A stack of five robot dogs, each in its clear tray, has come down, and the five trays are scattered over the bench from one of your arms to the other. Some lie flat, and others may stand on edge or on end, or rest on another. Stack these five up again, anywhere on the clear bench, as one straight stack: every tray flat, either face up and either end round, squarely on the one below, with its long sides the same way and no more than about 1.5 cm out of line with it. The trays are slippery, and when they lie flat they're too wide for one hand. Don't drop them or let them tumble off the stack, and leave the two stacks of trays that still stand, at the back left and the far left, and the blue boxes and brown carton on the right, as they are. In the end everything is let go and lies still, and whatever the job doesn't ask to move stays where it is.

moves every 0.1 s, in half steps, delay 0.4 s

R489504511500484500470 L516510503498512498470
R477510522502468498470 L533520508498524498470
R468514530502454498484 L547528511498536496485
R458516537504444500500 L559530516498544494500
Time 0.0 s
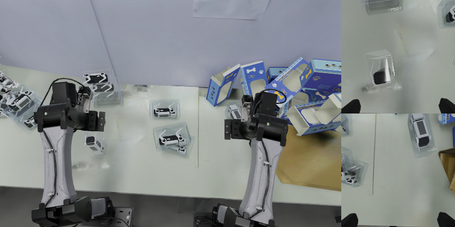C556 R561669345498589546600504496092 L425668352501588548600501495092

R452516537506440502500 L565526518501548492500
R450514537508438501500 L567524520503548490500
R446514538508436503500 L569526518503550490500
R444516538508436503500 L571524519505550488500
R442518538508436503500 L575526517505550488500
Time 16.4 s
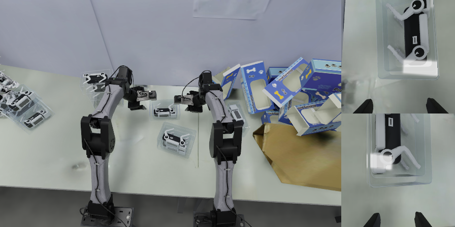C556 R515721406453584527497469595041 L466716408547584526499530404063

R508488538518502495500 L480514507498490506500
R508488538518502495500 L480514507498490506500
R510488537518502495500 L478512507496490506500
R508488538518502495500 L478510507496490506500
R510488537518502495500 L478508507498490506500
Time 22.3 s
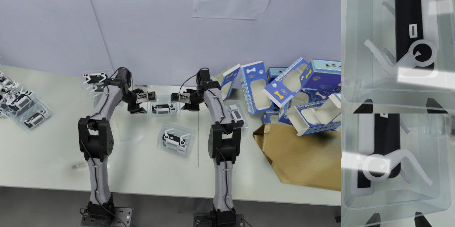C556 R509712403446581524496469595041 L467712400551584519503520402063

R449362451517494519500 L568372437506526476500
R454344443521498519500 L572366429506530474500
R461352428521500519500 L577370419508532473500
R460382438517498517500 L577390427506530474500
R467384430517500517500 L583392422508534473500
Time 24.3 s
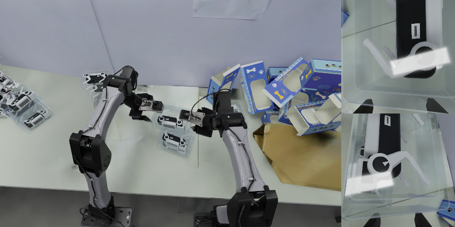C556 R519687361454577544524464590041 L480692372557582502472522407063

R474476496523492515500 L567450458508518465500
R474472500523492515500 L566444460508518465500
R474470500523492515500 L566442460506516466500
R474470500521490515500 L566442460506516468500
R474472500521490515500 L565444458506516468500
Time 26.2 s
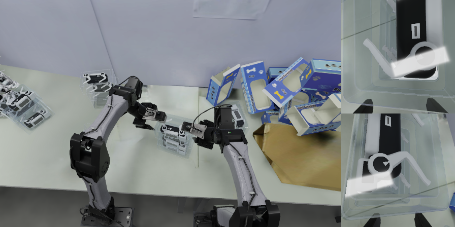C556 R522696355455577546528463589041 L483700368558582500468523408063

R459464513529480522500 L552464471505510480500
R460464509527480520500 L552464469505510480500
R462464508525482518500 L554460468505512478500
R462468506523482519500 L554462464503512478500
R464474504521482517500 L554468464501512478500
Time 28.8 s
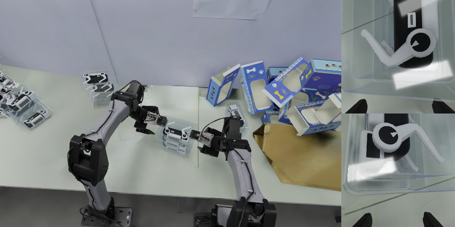C556 R529708352453575546532467589070 L481704369554584505470525408084

R585480549480548495500 L430440472486438503500
R585480545480550495500 L428450471484436503500
R587478542482550495500 L428458469482436503500
R589478540482550495500 L426460467484436501500
R587476536484548495500 L426460467484436501500
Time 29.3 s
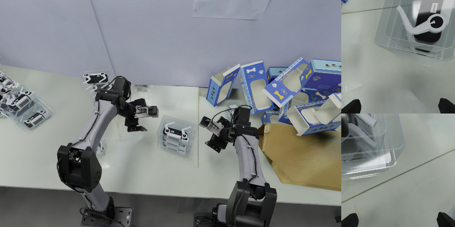C556 R541706361461581544551479584091 L471694370553583518498522402091

R586476535484548495500 L428460465486434501500
R582478531486548497500 L430462464486434501500
R582478529486546497500 L430462464488434501500
R578482525486546495500 L428464465488434501500
R576482523488544495500 L428466465488434501500
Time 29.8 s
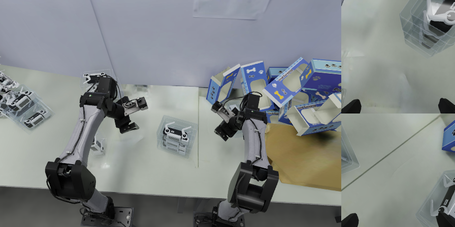C556 R555703371472586542570488571091 L460686367546584529533514407091

R571484519488544495500 L429466462488434501500
R571484517488544495500 L429462462492434501500
R569488518486542497500 L430456464494434500500
R565490514486542497500 L430452464496434500500
R559496510484540497500 L430450464498434500500
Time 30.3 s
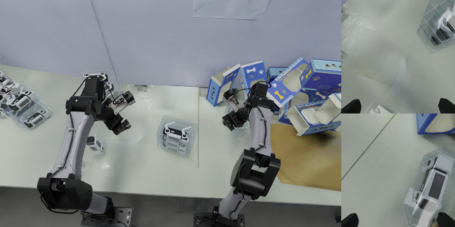C556 R566700378481590540584494554091 L449681363535586537564507424091

R555500506484540497500 L432450464498434502500
R549502507484538497500 L431450462500436502500
R547506507484536497500 L431450462502436502500
R540510505484532497500 L433452462502438504500
R536512506484530497500 L437452462502442504500
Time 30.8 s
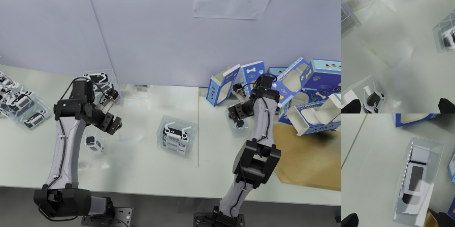C556 R575700384488593534594499535091 L438677358521588542589500454091

R530508500488524495500 L452458469504456506500
R526512500492518495500 L462466474506468506500
R522514499496514494500 L475470478506478506500
R520514505497510492500 L477470481506484506500
R520518507499508492500 L479470483508486507500
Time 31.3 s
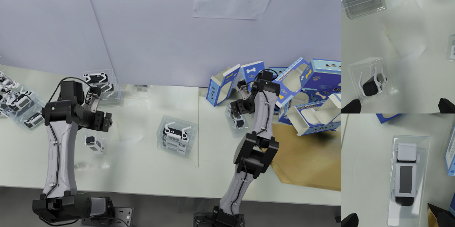C556 R579703387490596528597503522091 L429672355510589544598498482091

R521522509499508492500 L479470483508488507500
R523524509499508492500 L479472485508488507500
R523526513501508492500 L479470485508488507500
R523524515501508492500 L479470485508490507500
R521520515501508492500 L481470485508490507500
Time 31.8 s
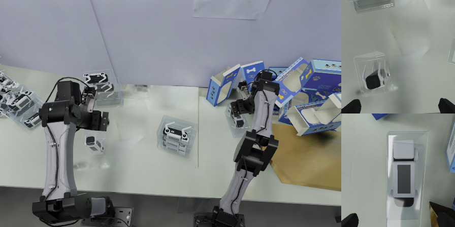C556 R580705387491596525598505518091 L427672354507590544599497490091

R521514513503506492500 L481472485508490507500
R521508511503506490500 L483472485508492507500
R521506511503506490500 L483472485508492507500
R521504509503506490500 L483472485508492507500
R519504511503506492500 L483472485508492507500
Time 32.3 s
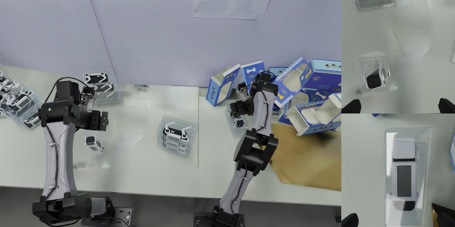C556 R580708387490597523598506517091 L427671354506590544600497491091

R519504511503506492500 L483472485508492507500
R519504509503506492500 L487474487508492507500
R519504511503506492500 L492484493504494506500
R519504509503506492500 L494494496
R519504509503506492500
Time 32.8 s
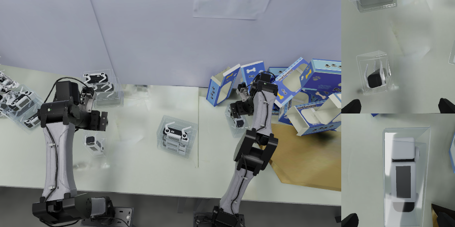C556 R580708387490597523598506517091 L426670353505589545600499492091

R519504509503506492500 L498504502
R519504509503506492500 L498504504
R519504509503506492500 L498504504
R517504509503506492500 L500504504
R512500505502504494500 L500504504
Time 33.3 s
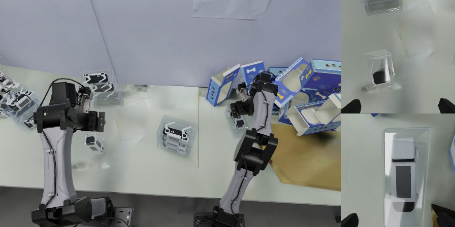C556 R580708387490597523598506517091 L425667352502588548600501495091

R508498503 L500504504
R506496502 L500504504
R504496502 L500504504
R504496502 L500502504
R504496504 L500502504
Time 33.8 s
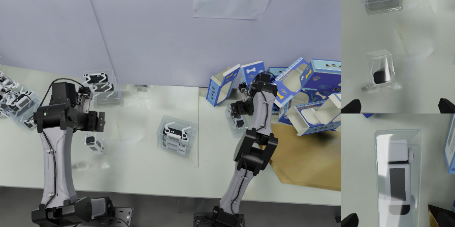C556 R582709388494597524599503515091 L425667352501588548600501495091

R504496504 L500502504
R504496504 L500502504
R504496504 L500502504
R504496504 L500502504
R503516514504500498500 L500502504
R502534524 L500504504
R500550526 L500504502
R496560524500500498500 L500504502
R493554518 L500504502
R495544516500498498500 L500504502
R497526512500500498460 L500504502
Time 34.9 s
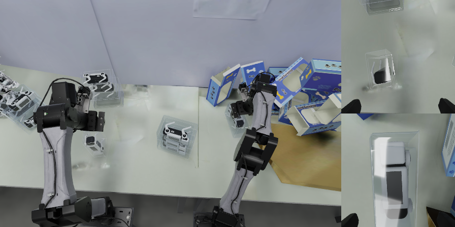C556 R583711390495597525599501515091 L424667352501588548600501496091

R499514508502500498460 L500504502
R496508504500500500460 L500504502
R496508502500498500460
R494506500500498502460
R494506500500498502460
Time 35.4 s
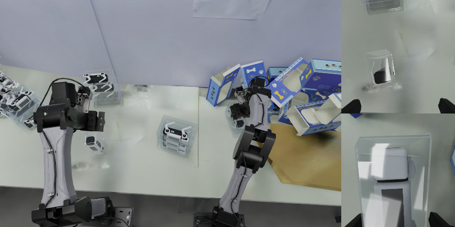C556 R582719392496597524599501515064 L424667352501588548600501496091

R494506500500498502460
R486476499509494489490
R478446495517490477490
R472420494526486464490
R470394494531484458490
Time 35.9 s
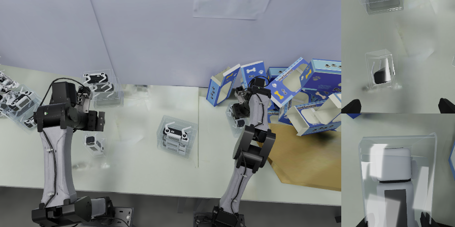C556 R583720392496597525599500515053 L424668352501588547600501496091

R474374498539482453490
R480356503545482449490
R476358498547482449490
R467364492547480449490
R459374487545480449490
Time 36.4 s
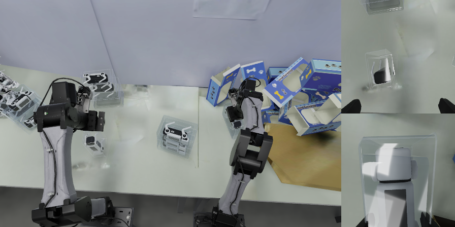C556 R575715389508595530596485522053 L424668352501588547600501496091

R457376487547480451490
R455376487549480451490
R455376485551482453490
R453378485553482454490
R451380485555482456490
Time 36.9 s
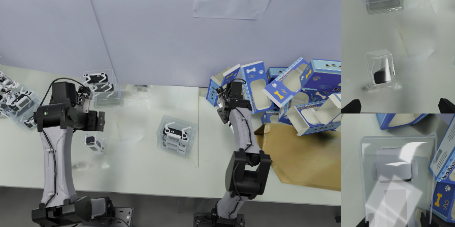C556 R564699384525584549584457532053 L424668352501588547600501496091

R474394494546490467490
R471396492548492469490
R465394488550490469490
R473406484544494473490
R463398480546490475490
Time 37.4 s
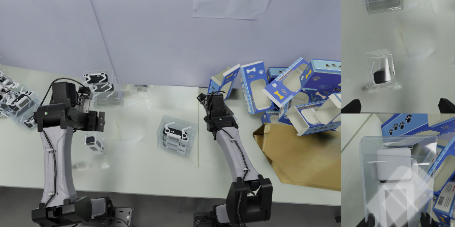C556 R550690378531566568565433536053 L424668352501588547600501496091

R461392478552492475490
R469404478547494479490
R460402475547492481490
R460398473551494481490
R468406470547496483490
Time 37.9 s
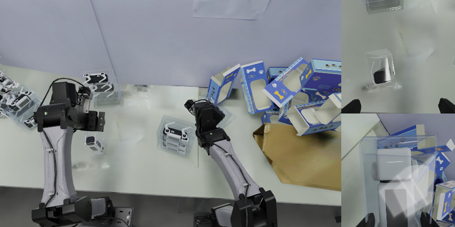C556 R541684376533552579551420532053 L424668352501588547600501496091

R458408463547494483490
R459406459549496485490
R461410458545496487490
R461414454545496489490
R463414448546498491490
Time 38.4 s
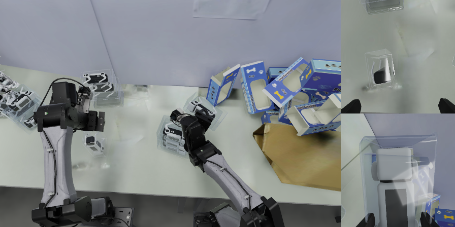C556 R528679370528533590532408524053 L424668352501588547600501496091

R460420444544496493490
R460430442538494494490
R464438442534494496490
R460450440530494496490
R479452457524498500490
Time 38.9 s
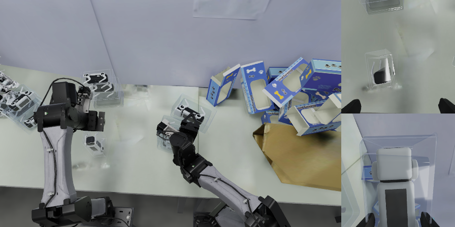C556 R515677362520517596516402514053 L424668352501588547600501496091

R486468467518498505490
R488484475514498505490
R482500473510496503490
R478500475508494503490
R493486482508498507490
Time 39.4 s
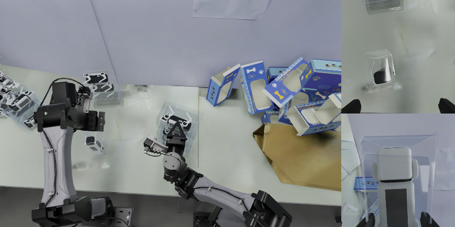C556 R502675352510504599504400504053 L424668352501588547600501496091

R503484490509502509490
R510488495509504509490
R508494495507504510490
R508496495507502510490
R508492495507502510490
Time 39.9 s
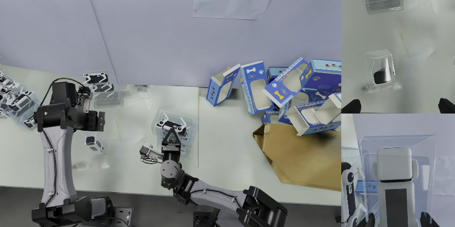C556 R498679348506503600500400503053 L424668352501588547600501496091

R506492496509502509490
R506492496507502510490
R506486496507502510490
R506478496509502511490
R506474496509502513490
